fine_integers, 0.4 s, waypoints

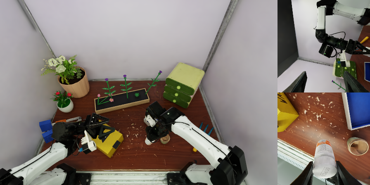R 184 -128 150, 4 24 -97, 39 -90 -21, 40. L 164 70 318, -1 -98 19, -11 -19 -98, 68. Camera -113 -69 877, 64 2 -77, 0 -100 -2
18369,-12809,15006,-28478,-5742,-1346,4033,16446,7037,31772,951,-19361,23558,6836

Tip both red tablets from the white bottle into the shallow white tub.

17694,-9892,21250,-24488,-5679,-3146,2890,16448,7036,31767,965,-19348,23576,6802
